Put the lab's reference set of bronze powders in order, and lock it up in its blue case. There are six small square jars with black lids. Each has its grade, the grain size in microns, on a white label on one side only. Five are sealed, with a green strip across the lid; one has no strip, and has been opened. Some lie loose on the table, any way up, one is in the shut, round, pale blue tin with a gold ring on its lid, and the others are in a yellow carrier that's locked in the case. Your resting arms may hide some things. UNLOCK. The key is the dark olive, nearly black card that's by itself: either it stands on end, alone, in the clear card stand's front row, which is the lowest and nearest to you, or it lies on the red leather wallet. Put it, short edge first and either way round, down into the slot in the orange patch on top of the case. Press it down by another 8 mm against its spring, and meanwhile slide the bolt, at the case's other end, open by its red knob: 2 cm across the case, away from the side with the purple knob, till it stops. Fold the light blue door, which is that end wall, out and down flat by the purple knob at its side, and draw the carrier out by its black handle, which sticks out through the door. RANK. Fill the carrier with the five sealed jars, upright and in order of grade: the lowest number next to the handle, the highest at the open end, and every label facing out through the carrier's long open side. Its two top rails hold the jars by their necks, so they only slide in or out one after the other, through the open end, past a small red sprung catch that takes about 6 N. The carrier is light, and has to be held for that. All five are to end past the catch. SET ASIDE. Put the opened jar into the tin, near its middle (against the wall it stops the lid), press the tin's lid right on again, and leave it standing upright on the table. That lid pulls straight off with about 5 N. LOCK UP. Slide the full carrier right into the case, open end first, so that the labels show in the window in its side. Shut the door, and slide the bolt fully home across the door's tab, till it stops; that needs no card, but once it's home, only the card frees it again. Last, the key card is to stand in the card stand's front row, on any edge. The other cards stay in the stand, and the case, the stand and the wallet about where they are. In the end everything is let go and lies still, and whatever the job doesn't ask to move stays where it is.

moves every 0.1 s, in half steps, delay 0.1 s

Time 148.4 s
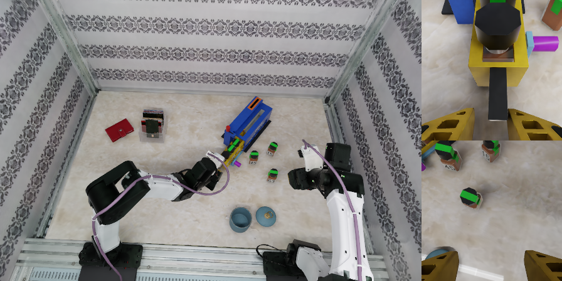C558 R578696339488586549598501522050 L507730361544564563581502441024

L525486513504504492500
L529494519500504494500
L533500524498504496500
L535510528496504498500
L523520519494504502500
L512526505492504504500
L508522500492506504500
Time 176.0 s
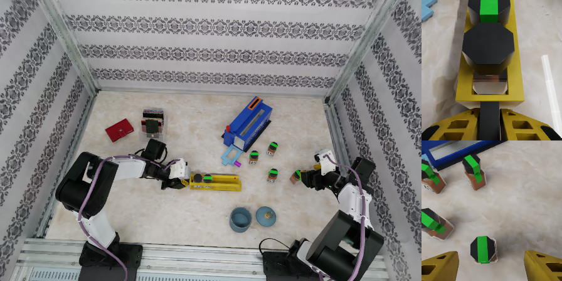C558 R592711352466565569591505540050 L481732349576565498497501400012

R485506477417580562505
R487512479415588556505
R491512478415594552500
R493512478416600544500
R495510478416604538500
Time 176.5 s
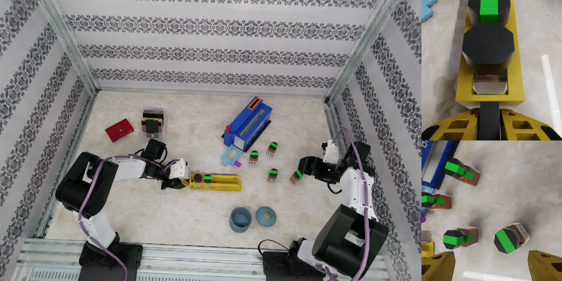C558 R590710353468578554590543491056 L481732349576565498497501400012

R495510478417608530500
R497508478421610524500
R501508476425614516506
R503508472426618510506
R505506472430620502506
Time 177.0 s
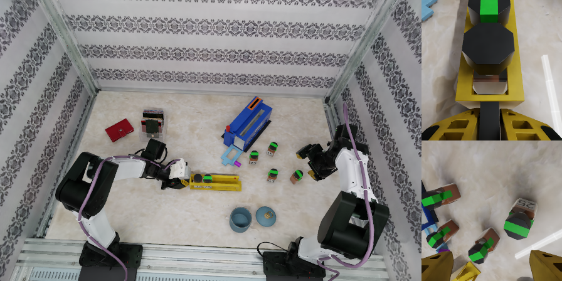C558 R588710355478592533551540424060 L481732349576565498497501400012

R505504472434622495500
R506502470439624487500
R508502468443624479500
R512502461455594480500
R516502459465562484500
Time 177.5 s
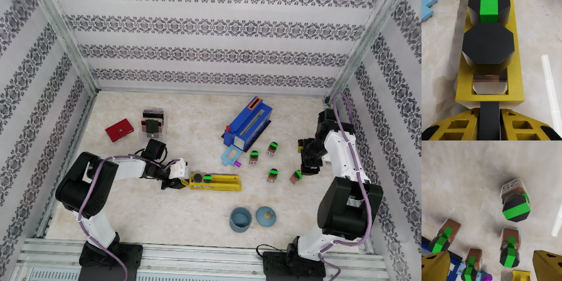C558 R586709357491598516496516401064 L481732349576565498497501400012

R518500455475536487500
R516500459479520489500
R514500463482512491500
R512500465482508491500
R508498470484506493500
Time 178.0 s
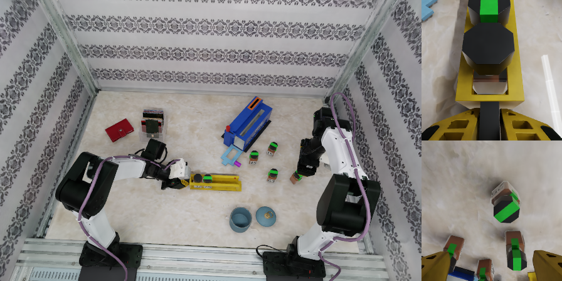C558 R586710356498600509472508404064 L481732349576565498497501400012

R505500476488502495500
R501502482492500498500
R499502490
R498502496
hold
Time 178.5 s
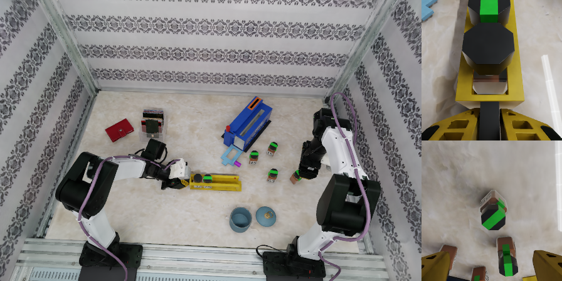C558 R588709352501600503470503405064 L481732349576565498497501400012

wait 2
R498512502
R498524502
R500550502
R500576504500500500500
R503582510
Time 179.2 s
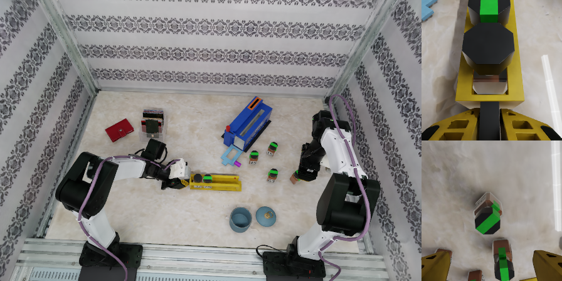C558 R587713350501600500470500405064 L481732349576565498497501400012

R503576520508500498500
R505558524512500497500
R505550526514500497500
R503534524512500497500
R503522520510500497500
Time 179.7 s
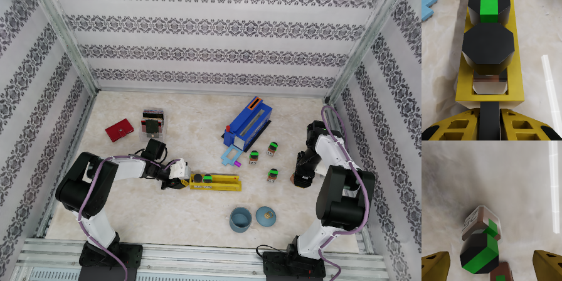C558 R587725350500600498470498405064 L481732349576565498497501400012

R503512518510500497500
R503510514508500498500
R501510510508500498500
R500510508506500498500
R500506508
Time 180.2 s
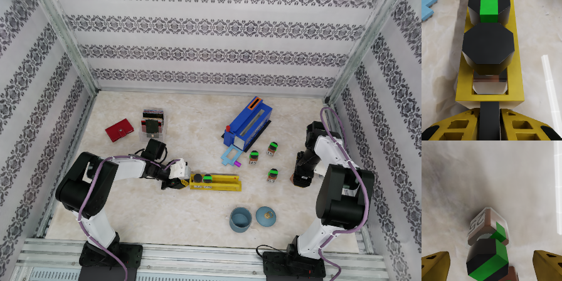C558 R588727351501600500470500405064 L481732349576565498497501400012

R500500508
R500500506504500500460
R500500502502500500460
R500498500500500500460
R500498498500500500471
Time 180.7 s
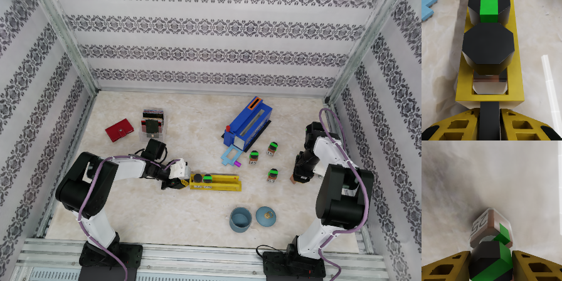C558 R588727352502600502470502405030 L481732349576565498497501400012

R500498500500500500472
R500498500500500500472
R500474498500488500490
R500450498500474500490
R500450498500432498490
R500454498500394498490
R500464494500366498490
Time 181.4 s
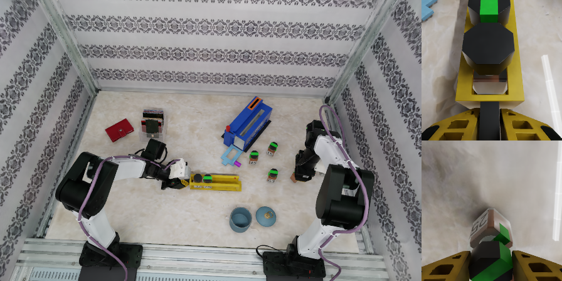C558 R588725353502600502485503401030 L481732349576565498497501400012

R500468492498352498490
R500466496500344498490
R500466498502342498490
R500468500502340498490
R500468500502338498490
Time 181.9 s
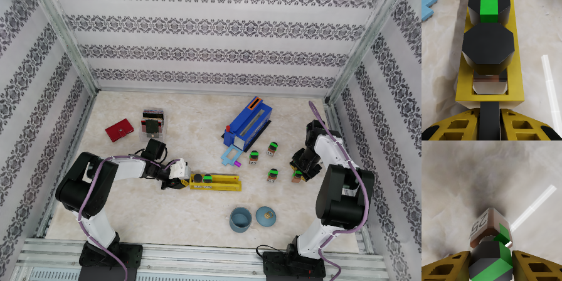C558 R588725352500600501565501424030 L481732349576565498497501400012

R500468500502338498490
R500468502502338498490
R500468502504336498490
R500466502504336500490
R498466504504336500490
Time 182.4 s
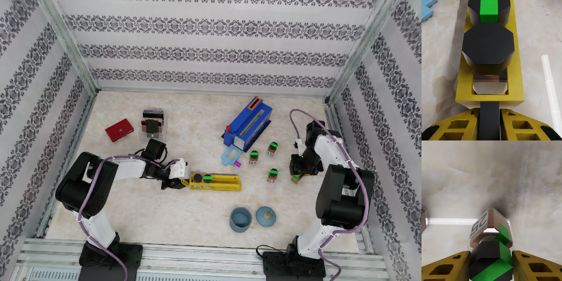C558 R589725353499600500600501508030 L481732349576565498497501400012

R498466504504338500490
R498466504504338500490
R498466502504338500490
R498466502504380500490
R496466502504424502490
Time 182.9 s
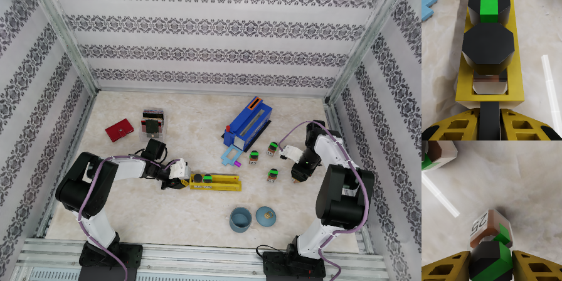C558 R588725353499600499553502585030 L481732349576565498497501400012

R496466502504460502490
R496466502504478502490
R496466502504486502490
R496466502504490504490
R496470502504494504490
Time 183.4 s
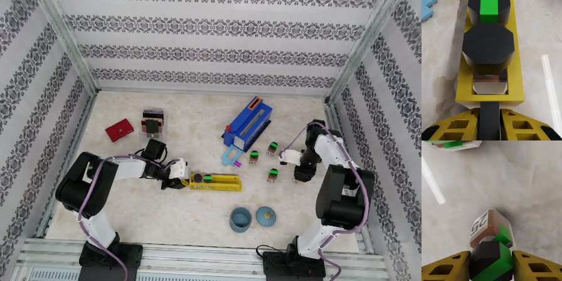C558 R589724354501600499532501595030 L481732349576565498497501400012

R494480498
R494494496
R494502496
R496502500
hold
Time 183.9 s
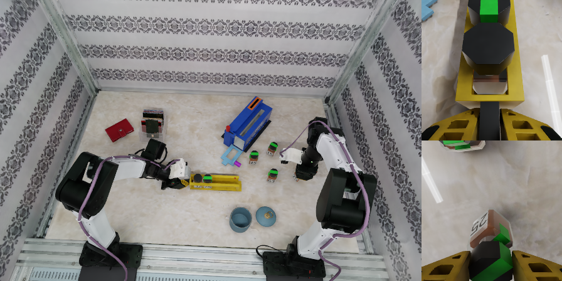C558 R588720353500600500529500596030 L481732349576565498497501400012

hold
hold
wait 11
R500520502
R500538504
R500546504
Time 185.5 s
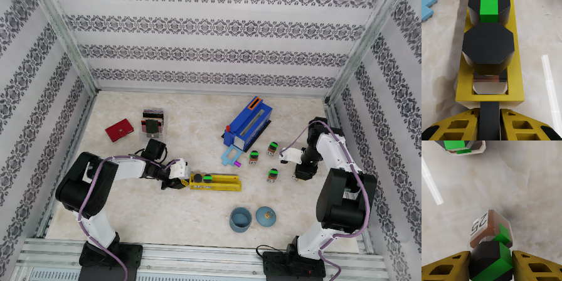C558 R588720354499600500529500596030 L481732349576565498497501400012

R500554500
R500546496
R500534498
R500524498
R500522496
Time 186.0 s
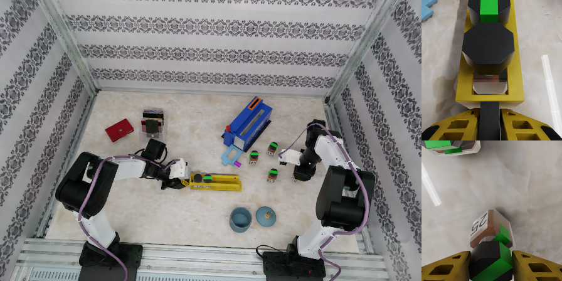C558 R588724355499600501530499595030 L481732349576565498497501400012

R500524494498500500522
R498524494498500500522
R498520494498500500519
R500514496
R500508498
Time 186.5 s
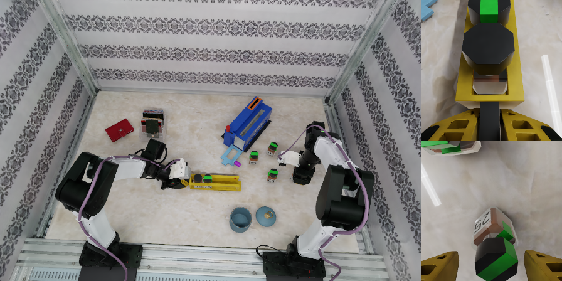C558 R588726354499600501530499595050 L481732349576565498497501400012

hold
R500476498
R500448496
R498410496
R498378494
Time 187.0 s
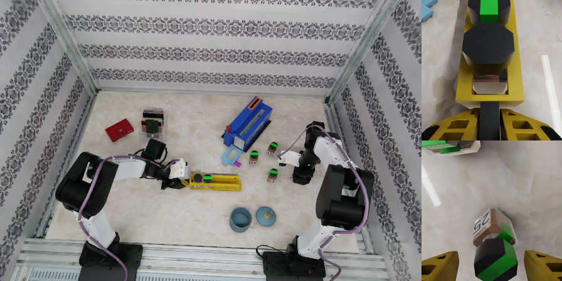C558 R588726355499600501530499595050 L481732349576565498497501400012

R451386484507498514500
R402408469515496525500
R354442459518492541500
R332468461519490549500
R328482473519490557500
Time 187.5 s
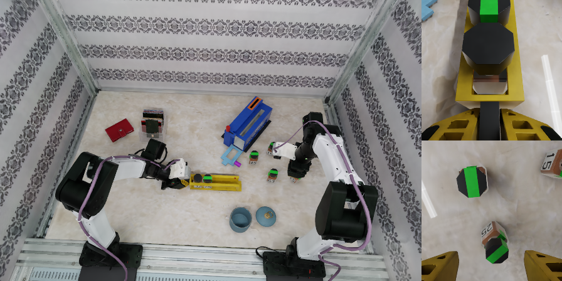C558 R574712354489599509526494596050 L481732349576565498497501400012

R329484491523490559500
R328476503523488563500
R326470509523486565500
R324466509517484567500
R324464509516482569500
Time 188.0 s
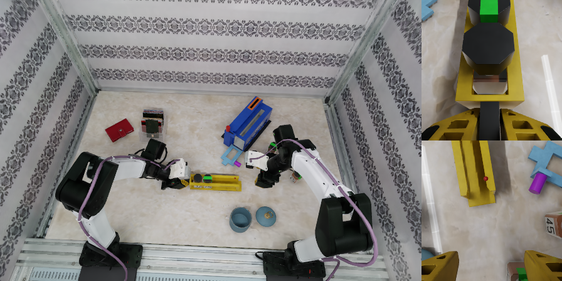C558 R542715348456589510518498598050 L481732349576565498497501400012

R322462507510478570500
R322468505504474570500
R374472508501480552500
R427470512504488536500
R469464514507496524500
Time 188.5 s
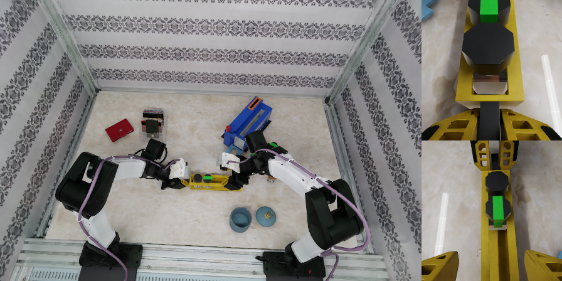C558 R514715346430571502505502600050 L481732349576565498497501400012

R483468513507498516500
R487474511507498512500
R490478509507498510500
R492480508506498508500
R494482506504500506500
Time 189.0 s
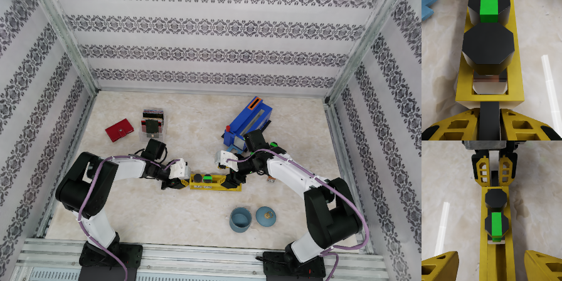C558 R510712347425566501503502600050 L481732349576565498497501400012

R496486506
R498488506
R500490504
R500490504
R500492504
R500492504
R500492504
R500492502
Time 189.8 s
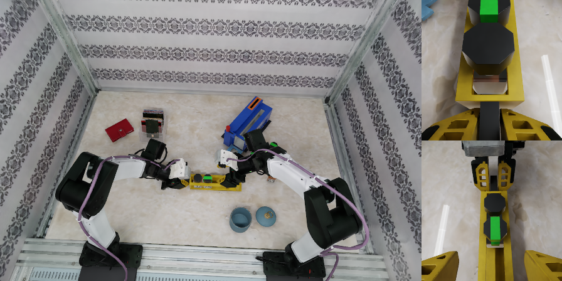C558 R509711347423564501503501600050 L481732349576565498497501400012

R500494502
hold
hold
hold
hold
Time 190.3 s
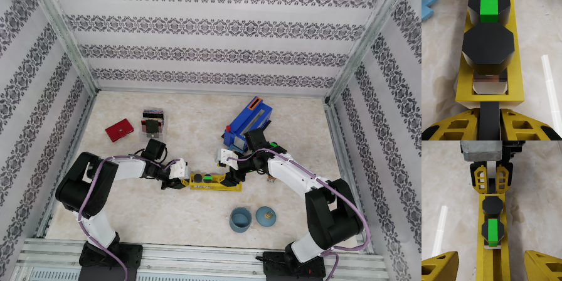C558 R509710348423564502503500600050 L481732349576565498497501400012

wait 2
R494512500
R486524501
R474542503
R468560504
R466574498496500496500
R472578493494502494500
R478570495494504494500
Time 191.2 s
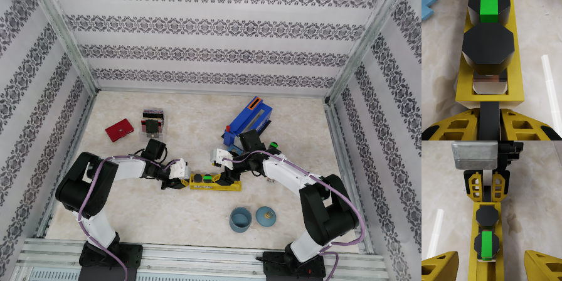C558 R504713350421562504503498600050 L481732349576565498497501400012

R480560497496504494500
R486554497496502494500
R490554495494502492500
R492556492494502492500
R491556490494502492500
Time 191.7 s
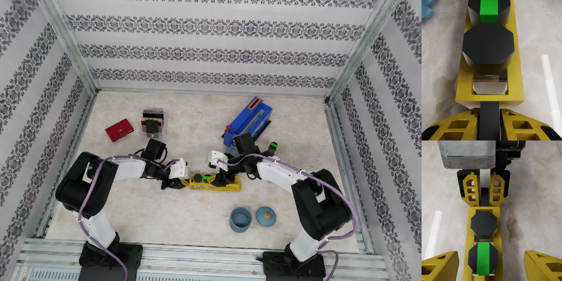C558 R501716351421561505503497600050 L481732349576565498497501400012

R489556489494502492500
R491556488494502492500
R495554488491502490500
R499550488491502490500
R503548488491502490500
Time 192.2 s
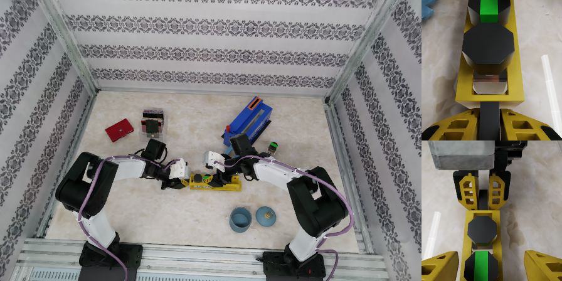C558 R498718351421561505504497600050 L481732349576565498497501400012

R501544488494500492500
R501544486494500492500
R501544486494500492500
R503540486494500492500
R504524492496500494500
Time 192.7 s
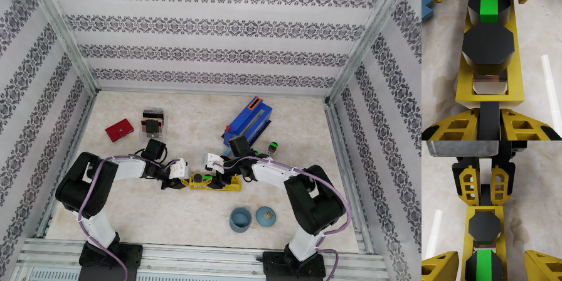C558 R498722350422563504504499600050 L481732349576565498497501400012

R502508500
hold
hold
R500500500500500500460
R500500500500500500460
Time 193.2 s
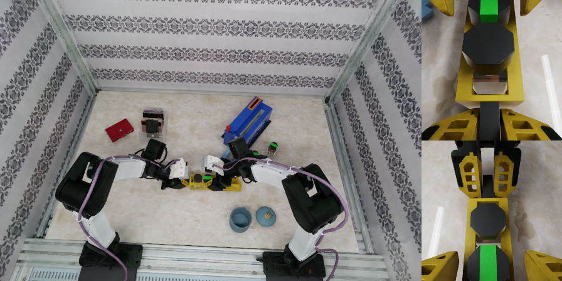C558 R499724349423564503504500600041 L481732349576565498497501400012

R500500500500500500469
R502500502502500500472
R502500502502500500472
R502500502502500500472
R506506502502500496490
R510510501499500490490
R530512500499502490490
R548512500499502490490
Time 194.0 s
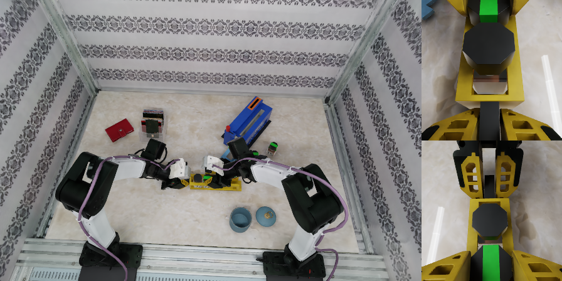C558 R499724349423564503503500600029 L481732349576565499497501400012

R564512495499502490490
R578512494497502490490
R584512494497504488490
R578514492497502486490
R568514493499504486490
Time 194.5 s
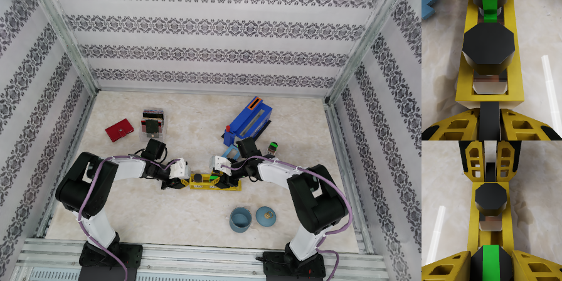C558 R506724349422563502502500600029 L481732349576565499498501400012

R554512491499502486490
R550512491497504486490
R546514492497504486490
R548512492499504486490
R548512492499504486490
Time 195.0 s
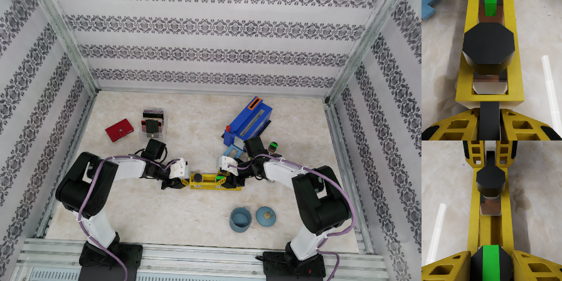C558 R511724349422563501501500600029 L481732349576565499498500400012

R550514491499504486490
R548514492497504486490
R544514492497504486490
R538514492497504486490
R534514492499504486490
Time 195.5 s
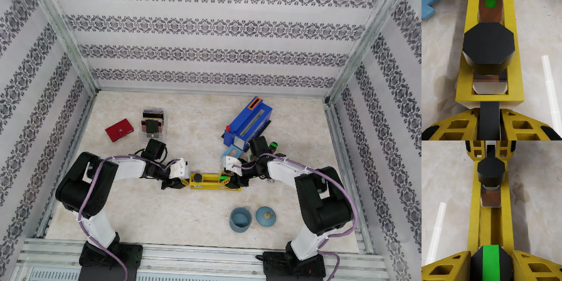C558 R514724349422562501501500600029 L481732349576565499498501400012

R532512494499504486490
R530512494499504486490
R530512494499506486490
R530512494499506486490
R530512494499506486490
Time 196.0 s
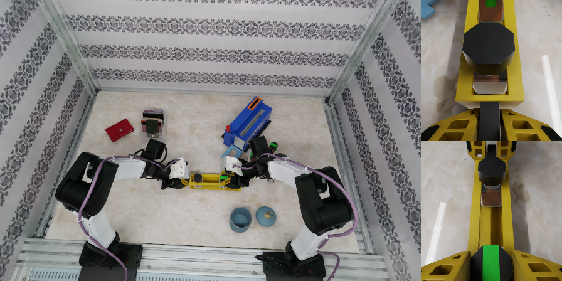C558 R514724349422562501501499600029 L481732349576565499498501400012

R526512495497504486490
R522512497497504488490
R518512497497504490490
R514512497497502490490
R510512495498502492490
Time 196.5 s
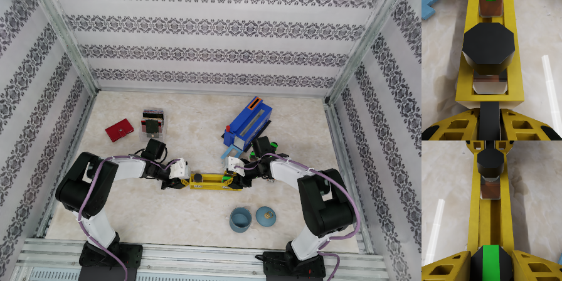C558 R517724348424564503502499600029 L481732349576565499498501400012

R508510498498502492490
R508512498498502494490
R508512498498502494490
R522514497498502494490
R538514496496502492490
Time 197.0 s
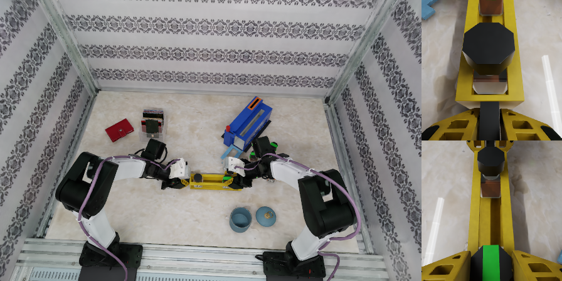C558 R517724348424565503502498600029 L481732349576565499498501400012

R550516495495502490490
R554518495497500490490
R554518493499500490490
R556520493499500490490
R560516495498502492490
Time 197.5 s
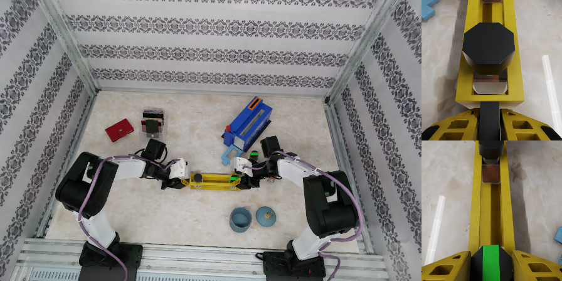C558 R525724348424565503503499600029 L481732349576565499498501400012

R556510495498500496490
R546508494500498498490
R528508495
R520504493
R516502493496496498490
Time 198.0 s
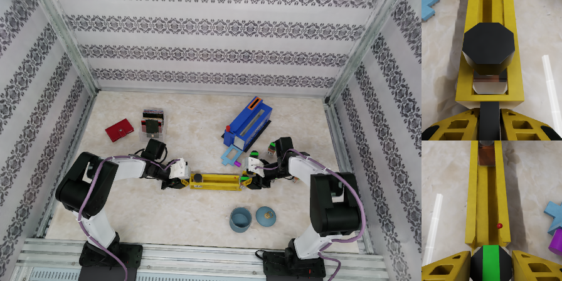C558 R534724348424565505504497600029 L481732349576565499497501400012

R518502493494498500490
R518500493494498502490
R506490494495496510490
R504488496495496512490
R498488496495498512490
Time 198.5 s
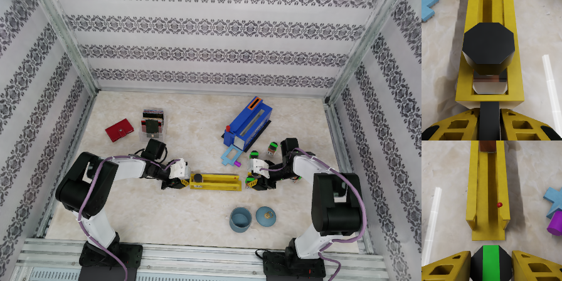C558 R539725348426567505504496600029 L481732349576565499497502400012

R490490499495498512490
R484490499495498512490
R482488499493498512490
R482490499493498512490
R482490499493498512490
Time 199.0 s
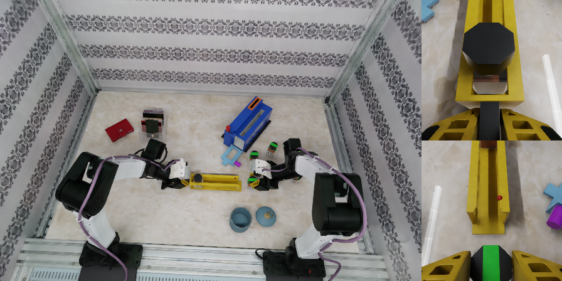C558 R541725347427568505503496600029 L481732349576565499497502400012

R482490499493498512490
R484490499495500512490
R486490499497500510490
R490488501498500508490
R490490501500500508490
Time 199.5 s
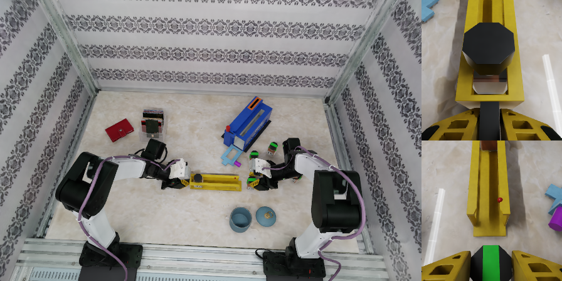C558 R540725347425566503503499600029 L481732349576565499497502400012

R492490502500500506490
R492490504
R494490504
R496492504
R496494504
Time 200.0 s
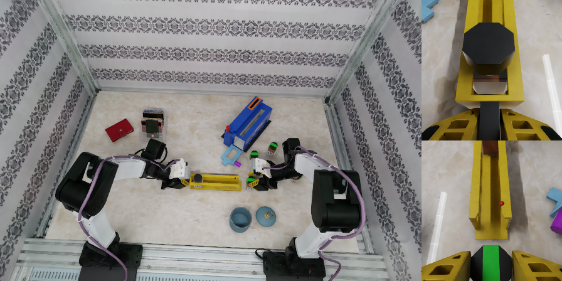C558 R539724347424565503504500600029 L481732349576565499497502400012

R498494504
R498496504
R500496504
R500496504
R500498504
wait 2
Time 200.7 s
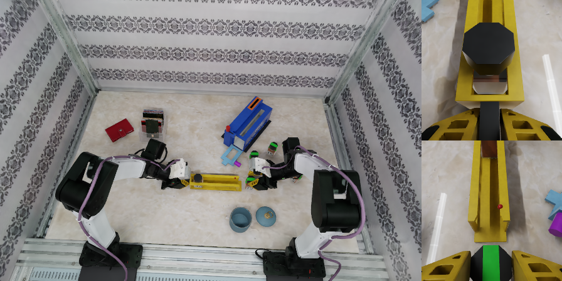C558 R539724347423564503503500600029 L481732349576565499496502400012

hold
R504488500
R508476500
R528458493502508500490
R547442484502518500490
R584456460502542500490
R609480440500562500490
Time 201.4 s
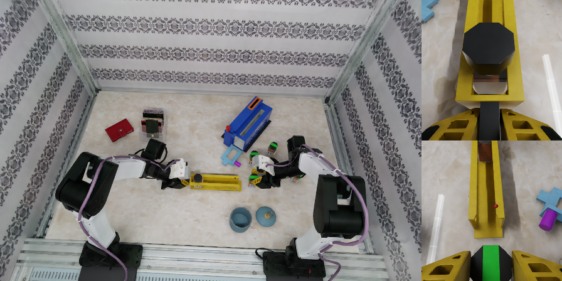C558 R543718348424564509510498600029 L481732349576565499496502400012

R622508418494576502490
R620518422492582502490
R621518430494582502490
R619518430496580502490
R573518446494552504490
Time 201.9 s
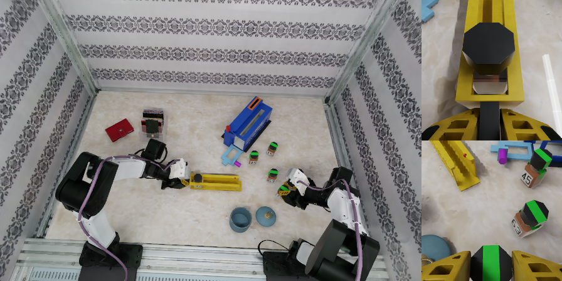C558 R570716335440564549561496579029 L481732349576565499496502400012

R524516465494522504490
R489512481
R485512485
R487512485
R487512487
